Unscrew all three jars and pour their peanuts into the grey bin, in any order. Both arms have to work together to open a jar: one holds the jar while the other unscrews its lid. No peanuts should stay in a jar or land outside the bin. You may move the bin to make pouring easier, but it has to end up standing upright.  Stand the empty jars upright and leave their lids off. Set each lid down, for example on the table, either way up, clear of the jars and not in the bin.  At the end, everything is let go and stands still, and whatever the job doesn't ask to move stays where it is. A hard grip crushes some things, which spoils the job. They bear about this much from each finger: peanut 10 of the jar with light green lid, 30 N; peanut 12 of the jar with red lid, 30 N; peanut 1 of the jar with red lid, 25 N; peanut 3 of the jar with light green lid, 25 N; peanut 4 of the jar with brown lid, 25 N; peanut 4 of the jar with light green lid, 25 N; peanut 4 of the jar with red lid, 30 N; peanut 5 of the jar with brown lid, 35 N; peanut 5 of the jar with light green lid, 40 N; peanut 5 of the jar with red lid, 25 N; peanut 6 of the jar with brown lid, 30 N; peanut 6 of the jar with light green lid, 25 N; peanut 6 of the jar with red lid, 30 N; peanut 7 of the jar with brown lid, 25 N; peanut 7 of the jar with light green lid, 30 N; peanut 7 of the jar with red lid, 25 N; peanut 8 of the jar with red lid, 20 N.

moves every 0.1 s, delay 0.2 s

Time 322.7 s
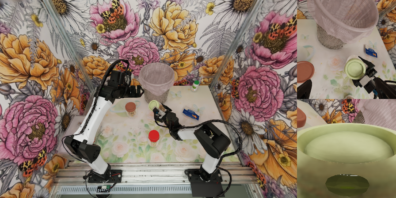C551 R512689381458518589567440544081 L479643378550568554587461469095

R491433499518501503490 L517499490490507496500
R490430498518500505490 L515500490491507497500
R492430499518501506490 L513500490492506497500
R496434501517501508490 L509500491494505498500
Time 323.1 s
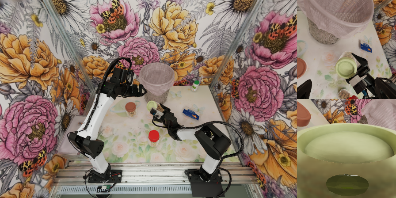C551 R509688380459519589560432543081 L483642377555570546584456468095

R496436501516501508490 L509500492495504498500
R496436500516501508490 L509500493495504498500
R495434499516501508490 L510500494495505498500
R494432499517501509490 L509500494495504498500
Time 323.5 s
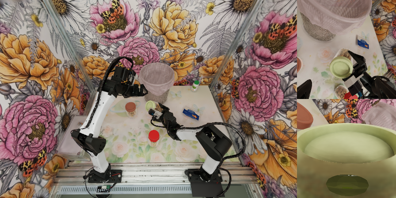C551 R508687380459520589556429542081 L485642376557571541582453468095

R496433500516501511490 L507501494496504498500
R498435502516502512490 L505500494497503499500
R500438502515502512490 L504499495498502499500
R500438502515502512490 L504498496
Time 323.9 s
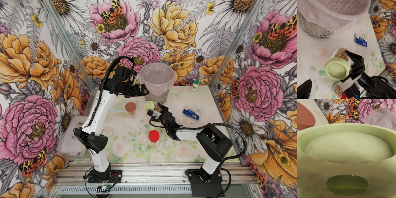C551 R507685379459519589554426541081 L486643375558572537581451468095

R499438502515501513490 L504498497
R499438502514501513490 L504498497
R499438502514501513490 L504498497
R499438502514501513490 L504499497
